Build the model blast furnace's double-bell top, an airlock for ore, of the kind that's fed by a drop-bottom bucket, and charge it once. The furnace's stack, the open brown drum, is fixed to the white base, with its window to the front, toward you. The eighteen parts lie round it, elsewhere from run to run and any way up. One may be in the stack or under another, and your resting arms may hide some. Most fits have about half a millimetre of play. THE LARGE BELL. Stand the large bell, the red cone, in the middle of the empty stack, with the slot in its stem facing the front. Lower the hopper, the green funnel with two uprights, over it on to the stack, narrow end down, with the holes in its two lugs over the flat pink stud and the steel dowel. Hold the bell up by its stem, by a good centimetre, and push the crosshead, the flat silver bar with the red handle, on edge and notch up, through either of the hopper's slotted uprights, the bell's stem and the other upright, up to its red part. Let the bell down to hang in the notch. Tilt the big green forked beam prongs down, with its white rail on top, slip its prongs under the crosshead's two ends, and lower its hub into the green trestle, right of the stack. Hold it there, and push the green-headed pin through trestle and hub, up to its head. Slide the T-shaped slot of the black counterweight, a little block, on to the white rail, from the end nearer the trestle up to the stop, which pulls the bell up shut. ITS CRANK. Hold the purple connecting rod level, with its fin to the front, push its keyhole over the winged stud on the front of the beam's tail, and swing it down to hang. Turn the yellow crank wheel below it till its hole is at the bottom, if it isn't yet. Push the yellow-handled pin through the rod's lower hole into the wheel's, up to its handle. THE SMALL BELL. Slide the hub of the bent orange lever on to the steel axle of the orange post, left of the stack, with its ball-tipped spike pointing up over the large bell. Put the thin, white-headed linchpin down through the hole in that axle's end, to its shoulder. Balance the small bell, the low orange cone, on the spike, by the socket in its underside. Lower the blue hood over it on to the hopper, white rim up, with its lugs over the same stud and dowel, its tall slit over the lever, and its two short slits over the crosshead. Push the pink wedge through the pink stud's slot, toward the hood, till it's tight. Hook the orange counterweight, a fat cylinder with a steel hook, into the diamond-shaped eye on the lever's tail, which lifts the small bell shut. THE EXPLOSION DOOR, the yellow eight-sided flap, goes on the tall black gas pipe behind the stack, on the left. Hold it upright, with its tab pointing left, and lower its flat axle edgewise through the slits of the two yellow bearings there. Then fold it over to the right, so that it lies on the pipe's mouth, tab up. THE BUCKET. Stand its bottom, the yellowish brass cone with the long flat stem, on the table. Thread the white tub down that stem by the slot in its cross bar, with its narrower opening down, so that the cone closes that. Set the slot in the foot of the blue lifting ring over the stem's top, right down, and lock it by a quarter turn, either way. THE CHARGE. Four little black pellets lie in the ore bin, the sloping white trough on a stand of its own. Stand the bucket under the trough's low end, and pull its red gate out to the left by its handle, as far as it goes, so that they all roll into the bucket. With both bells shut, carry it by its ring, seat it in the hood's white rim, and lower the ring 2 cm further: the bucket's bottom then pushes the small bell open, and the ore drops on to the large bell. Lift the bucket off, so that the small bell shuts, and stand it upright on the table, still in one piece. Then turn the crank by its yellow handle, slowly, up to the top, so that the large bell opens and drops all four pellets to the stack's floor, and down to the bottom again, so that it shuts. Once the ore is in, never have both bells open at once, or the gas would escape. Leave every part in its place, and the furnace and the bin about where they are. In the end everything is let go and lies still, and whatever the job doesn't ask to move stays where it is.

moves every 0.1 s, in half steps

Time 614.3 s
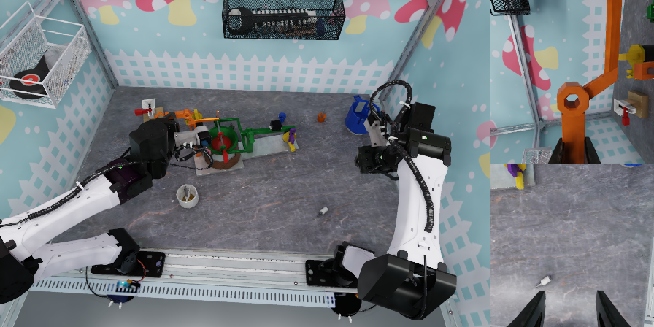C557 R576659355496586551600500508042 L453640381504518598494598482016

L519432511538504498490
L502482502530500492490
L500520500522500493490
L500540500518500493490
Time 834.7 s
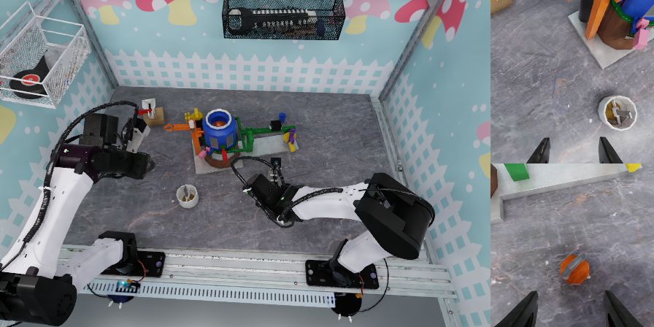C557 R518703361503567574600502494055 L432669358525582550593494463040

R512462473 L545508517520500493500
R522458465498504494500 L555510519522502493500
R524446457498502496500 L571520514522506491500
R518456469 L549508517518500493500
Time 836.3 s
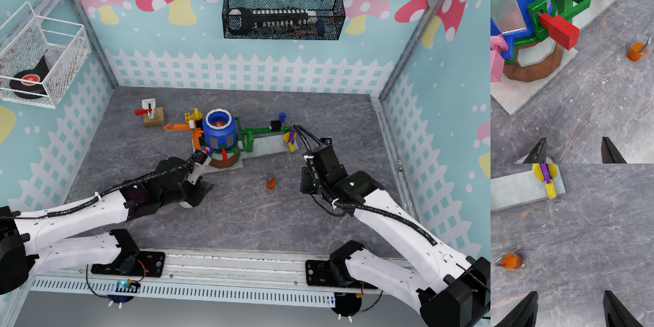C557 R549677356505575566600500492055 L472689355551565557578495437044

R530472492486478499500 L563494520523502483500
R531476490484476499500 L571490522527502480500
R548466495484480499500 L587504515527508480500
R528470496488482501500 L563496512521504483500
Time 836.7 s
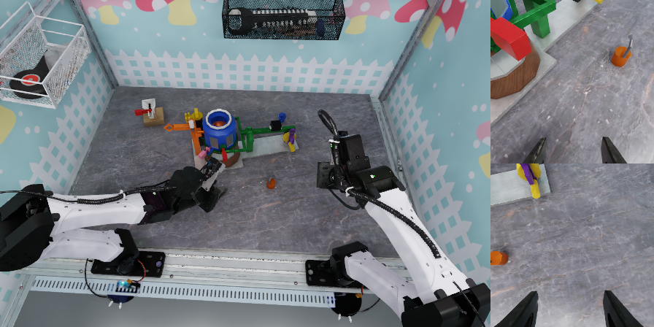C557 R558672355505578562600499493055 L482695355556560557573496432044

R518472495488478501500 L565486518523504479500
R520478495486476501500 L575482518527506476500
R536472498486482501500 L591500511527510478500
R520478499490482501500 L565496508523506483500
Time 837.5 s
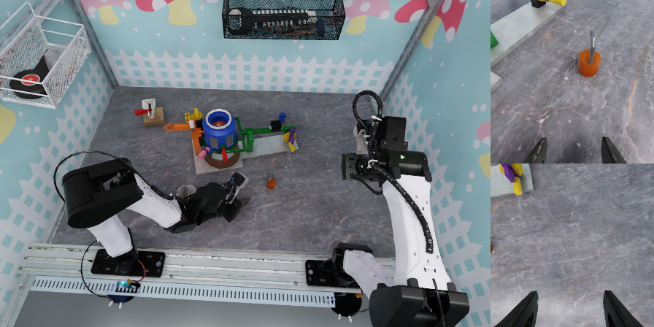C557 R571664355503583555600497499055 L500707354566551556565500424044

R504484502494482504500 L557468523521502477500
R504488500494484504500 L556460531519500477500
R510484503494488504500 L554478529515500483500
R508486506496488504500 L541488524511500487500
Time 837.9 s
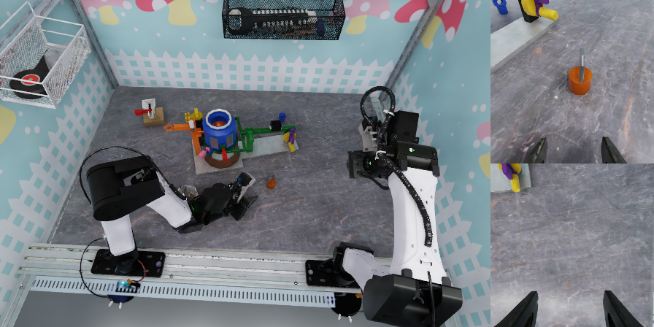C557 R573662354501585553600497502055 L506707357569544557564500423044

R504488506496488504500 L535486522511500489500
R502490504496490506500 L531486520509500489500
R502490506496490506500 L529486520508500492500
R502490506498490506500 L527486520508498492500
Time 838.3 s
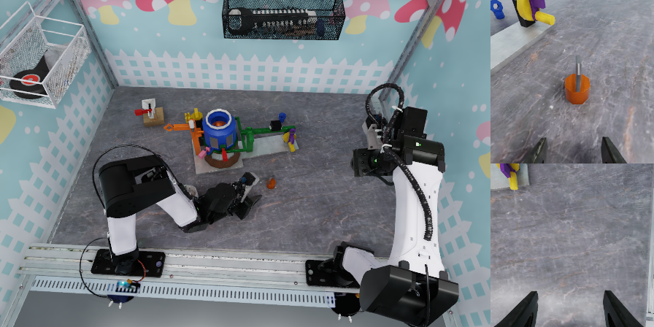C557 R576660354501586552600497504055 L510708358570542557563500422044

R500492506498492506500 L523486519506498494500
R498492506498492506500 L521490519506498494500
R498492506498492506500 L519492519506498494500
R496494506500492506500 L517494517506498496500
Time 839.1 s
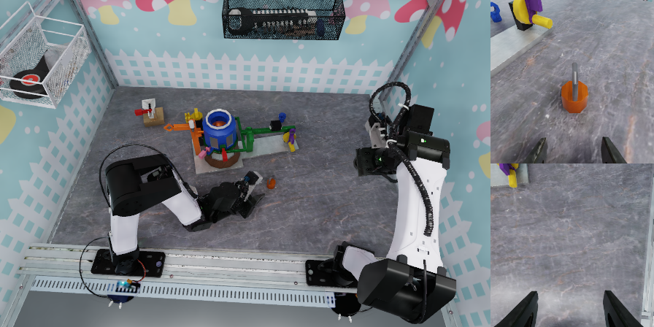C557 R577660354500586550600497506055 L512708359571541557563500422044

R492496508500494506500 L509488514506498496500
R492496508500494506500 L509488514504498496500
R492496508500496506500 L509488514504498496500
R492496508500496506500 L509488514504498496500
R492496508500496506500 L509488514504498496500
R492496508502494506500 L509488514506498496500
R492496508500494506500 L507492510504498496500
R494498506500496506500 L506494508
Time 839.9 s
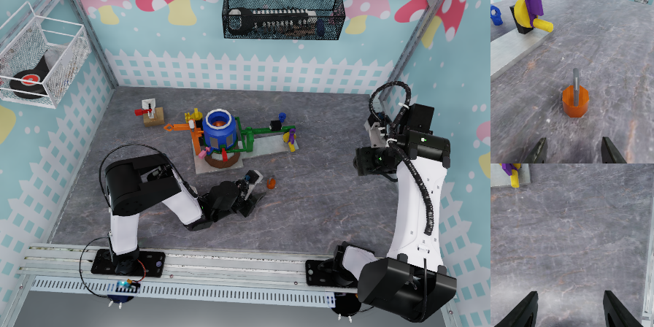C557 R577659354499586550600498506055 L512707360571540558563500422044

R496498506 L506494508
R496498506 L506494508
R496498504 L506494508
R496498504 L506494508
R496498504 L504494506
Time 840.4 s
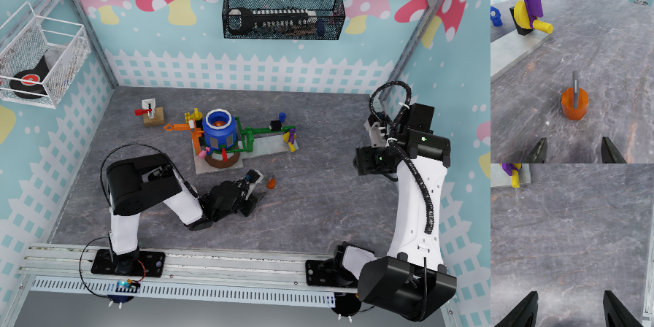C557 R577659354498587550600498506055 L513707360571539558563500422044

R496498506 L502496504
R496498506 L500496502
R496498504
R496498504
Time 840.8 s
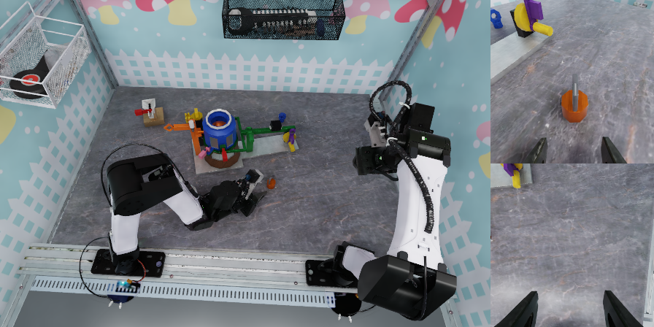C557 R577659354498587550600499507055 L513706361572539558563500422044

R496498504
R496498504
R498498504 L515510513500498502500
R498498504 L529518520
R498498502 L533520524498496504500
L527520520498496504500
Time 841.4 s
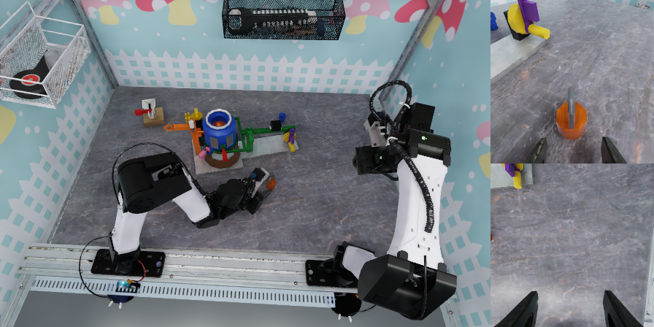C557 R576659354497586550600499507055 L518708364572538558563499423044

L517518517498496504500
L511522515496496504500
L505524512496496506500
L505520512496496506500
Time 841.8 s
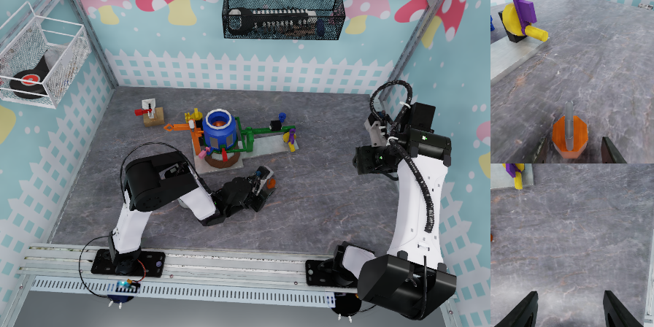C557 R576659354497586551600499507055 L521709366571538559564499423044

L507518510498498504500
L507518512498498504500
L505520512496498504500
L505516510
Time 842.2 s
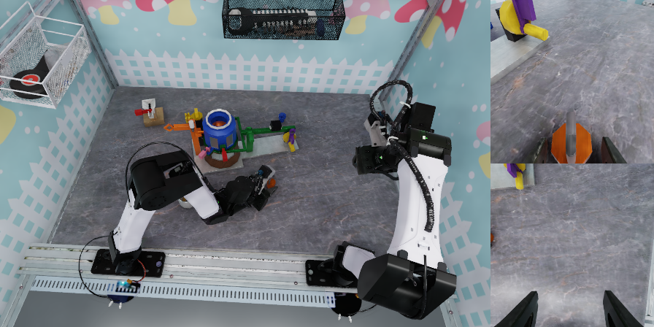C557 R576659354496586550600500508055 L523711368571538560565499424044

L502512504
L500512500
L498514496496500506500
L498514496496500504500
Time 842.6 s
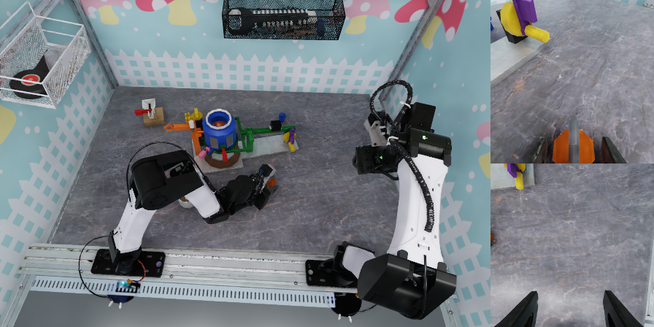C557 R576659354496586550600500508055 L523711368571538560565499424044

L498512496
L498512498
L498512498
L498512496
L498512496
L498512496
L498512496
L498512498
L498510498
L500508498
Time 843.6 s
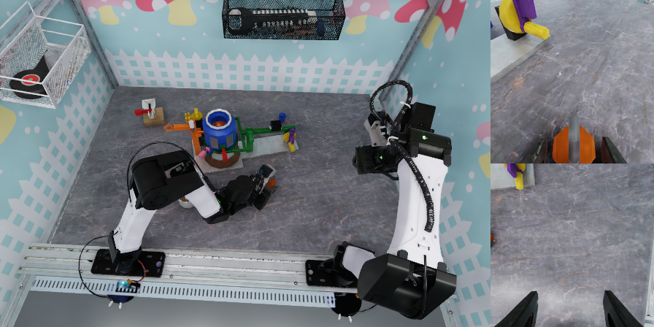C557 R576659354496586550600500508055 L523712368570539560565500424044

L500506498
L500504498
L500504498
L500504498
L500504498
L500504498
L500504498
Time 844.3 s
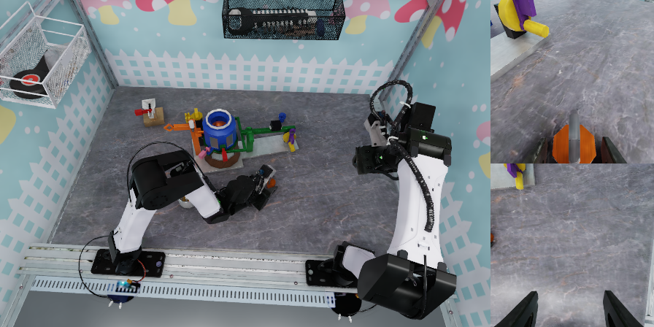C557 R576659354496586550600500508055 L523712368570540559565500424044

hold
hold
hold
L502500500500500500460
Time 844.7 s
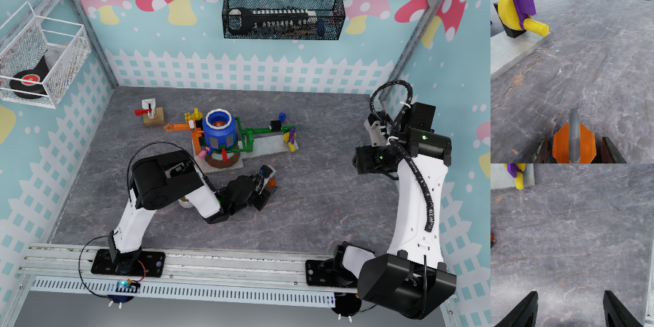C557 R576659354496586550600500508055 L523712368570540559565500424036

L502500500500500500460
L502500500500500500473
L500500500500500500472
L500500500500500500472
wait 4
L500476498
L500454498
L479432481
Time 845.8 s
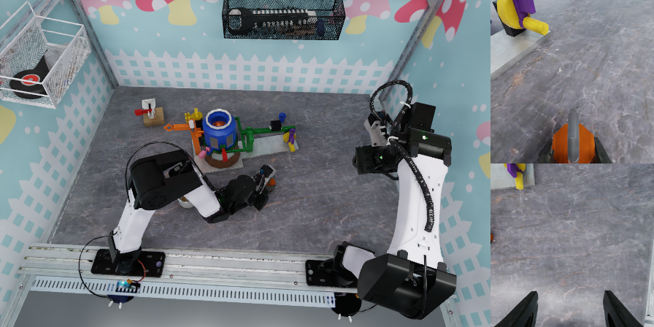C557 R576659354496586550600500508055 L522712368569542559565501424028

L458410464
L441406451504498494490
L439418443504498494490
L437438444504498494490
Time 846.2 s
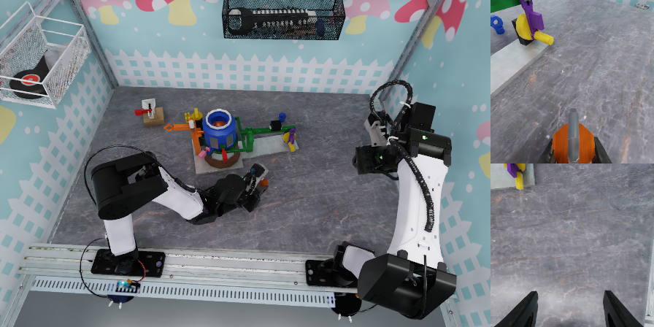C557 R576659354496586550600500508055 L514700360570542558564500423028

L452460465504496496490
L446458473504490496490
L440450475504484494490
L428442468504482492490
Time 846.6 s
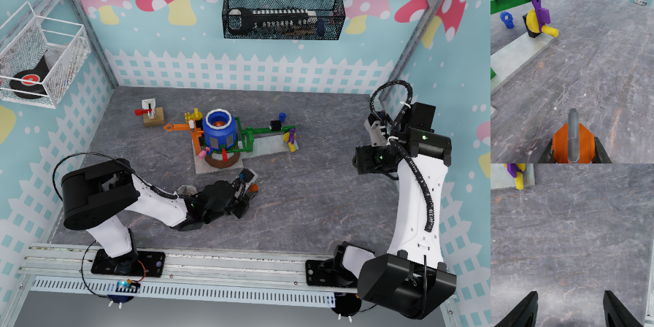C557 R576659354496586550600500508055 L506696354568544559565501424028

L419436483506470492490
L412442499504458494490
L424462510502460498490
L417470513502456500490
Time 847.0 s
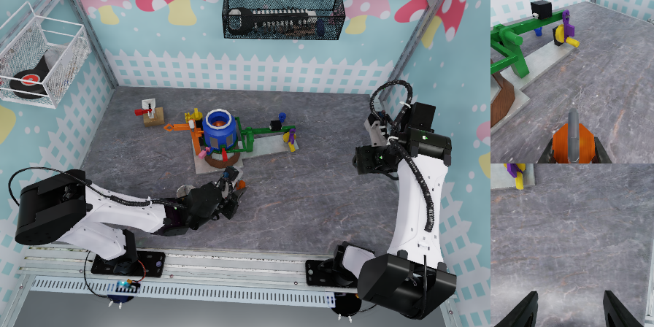C557 R576659354496586550600500508055 L496687352560540569575500434028

L407474513500452502490
L420474511502460500490
L415466513504456498490
L411466513504452498490
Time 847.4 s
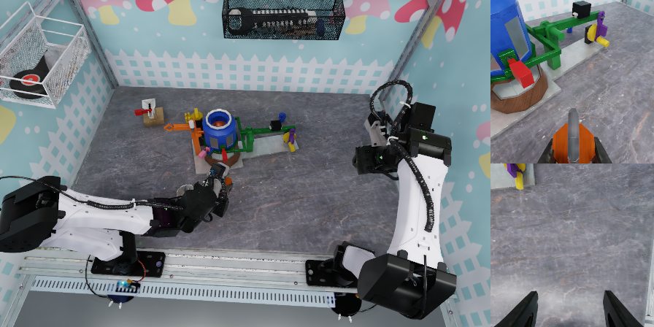C557 R576659354496586550600500508055 L485685352546542578586501449028

L424468510504458498490
L421456513504454496490
L415446515506450496490
L427450512506458496490
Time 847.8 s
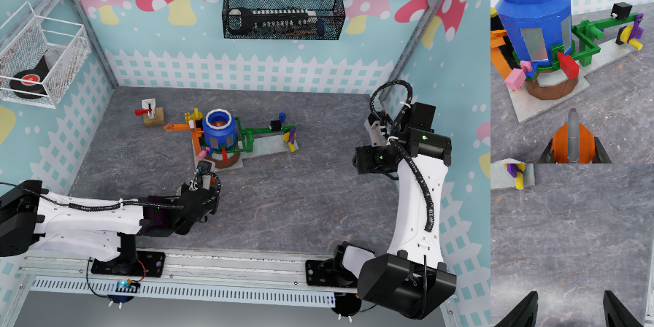C557 R576659354496586550600500508055 L475681353530543585594501466028

L418450511508454496490
L408452511506452498490
L420456509508458500490
L412450509508456498490
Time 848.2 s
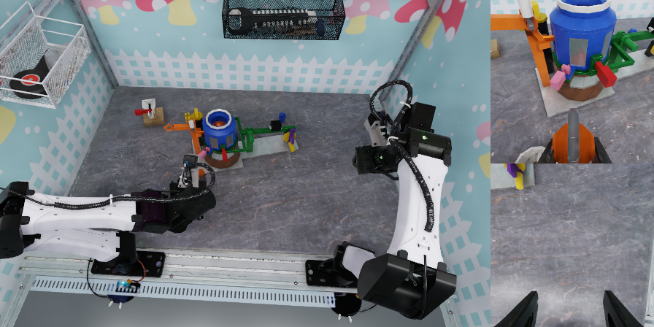C557 R576659354496586550600500508055 L467676353515543589599500484028

L402450510508450500490
L414454509508458500490
L409460523510458501490
L402472538510456505490
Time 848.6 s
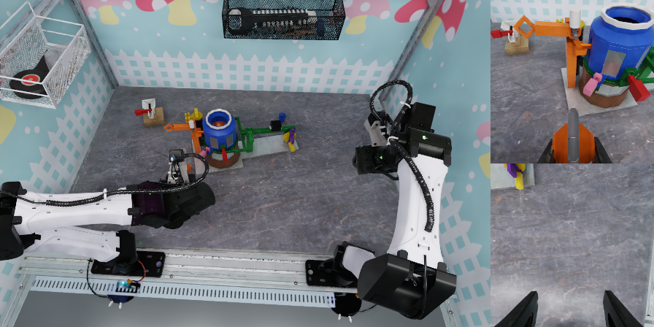C557 R576659354496586550600500508055 L457672355499544590600499502028

L418474533510464505490
L440480545512478503490
L459488560512488501490
L469494556512492501490
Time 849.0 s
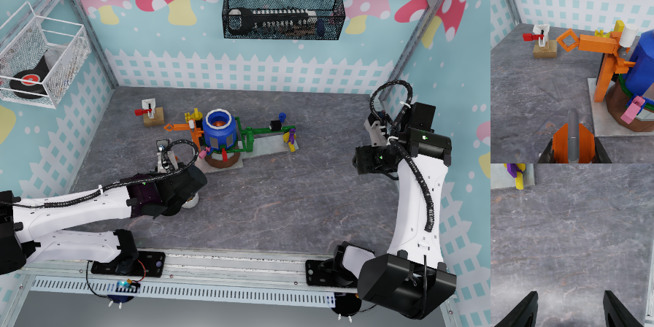C557 R576659354496586550600500508055 L447672362485543589598499517028

L485506553508500504490
L499508550506506502490
L499508548506504500490
L497506544506504500490
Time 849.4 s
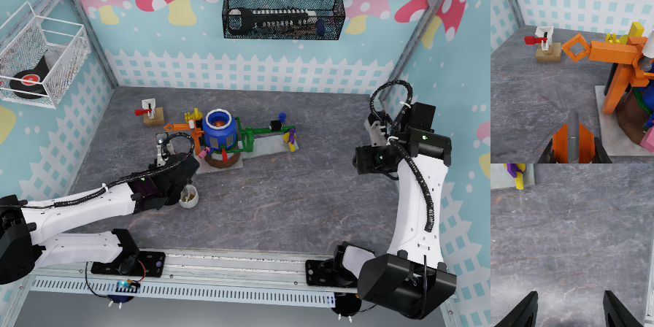C557 R576659354496586550600500508055 L445675370483542589598501518028

L502502536506506500490
L500500532508504500490
L499500526508504500490
L499498520506502498490
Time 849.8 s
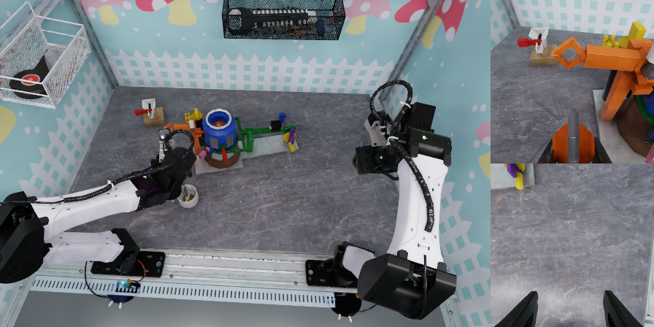C557 R576659354496586550600500508055 L445677375485542589599501516028

L497496518506502498490
L495496518506500498490
L495496518506500498490
L495498516506500500490
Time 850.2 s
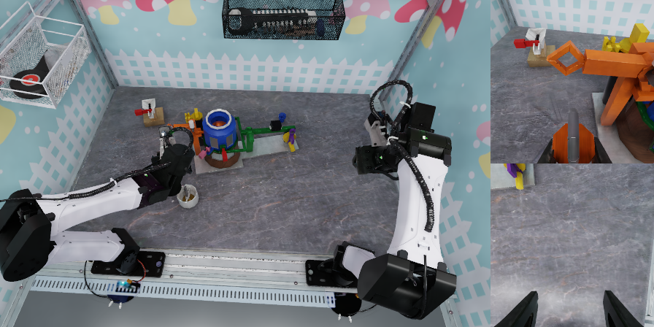C557 R576659354496586550600500508055 L445678377486542589599500516028

L495498512506500500490
L494496508506500500490
L494494504506500500490
L494492502506498500490
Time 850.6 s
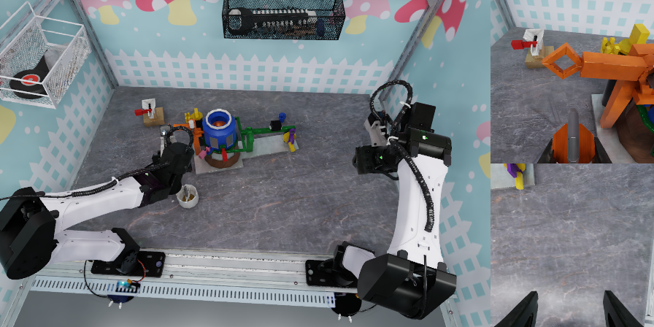C557 R576659354496586550600500508055 L445678379486542590599500515028

L492494500506498500490
L492494500506498500490
L492494500506498500490
L492494500506498500490
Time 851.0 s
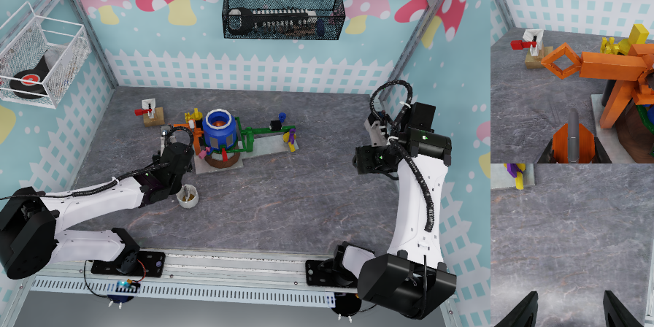C557 R576659354496586550600500508055 L445679379487542590599501515028

L492494500506498500490
L492494500
L492494500
L492494500
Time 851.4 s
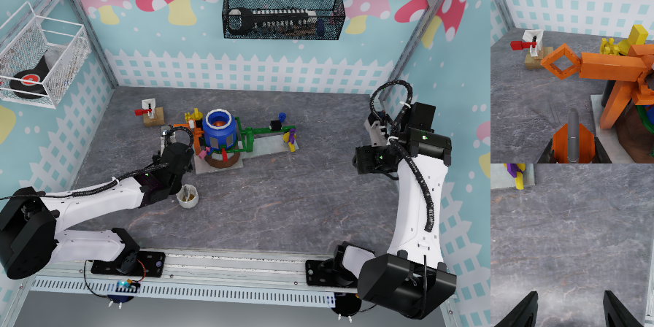C557 R576659354496586550600500508055 L445679379487542590599500515028

L492494498
L492494498
L494490500
L494488500
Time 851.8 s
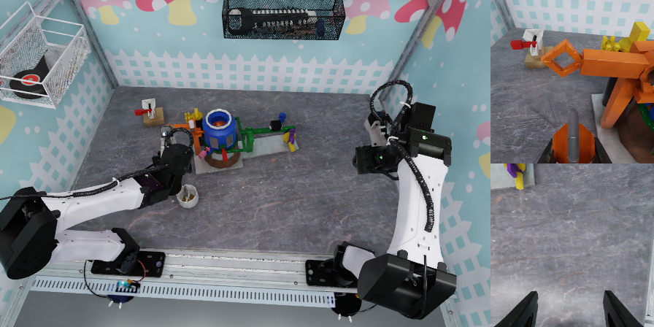C557 R576659354496586550600500508055 L445679379487542590599501514028

L494488500
L492490506
L491492513504496500490
L489494517504494500490
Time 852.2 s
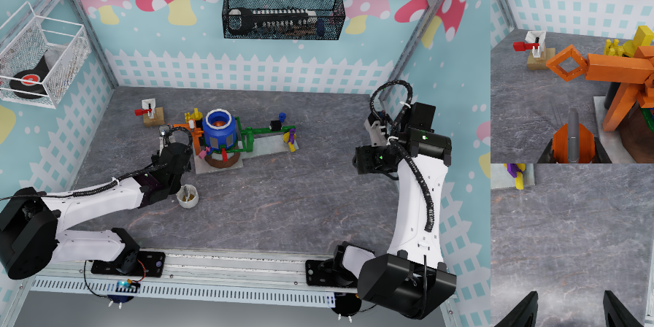C557 R576659354496586550600500508055 L444679380485541590599501516028

L493496518
L497496518
L499490520504498500490
L501488516
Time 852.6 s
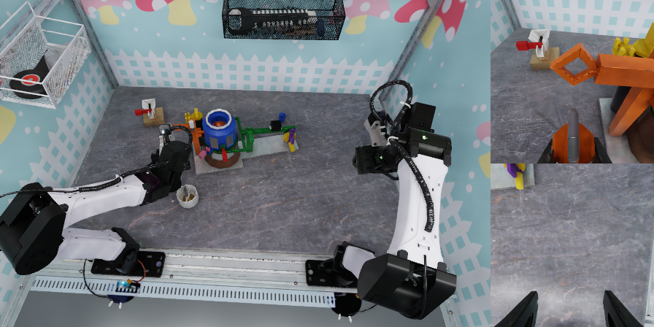C557 R576659354496586550600500508055 L442681382483542589598503518028

L503486512
L505482510506500496490
L504480508506500496490
L504482508506500496490
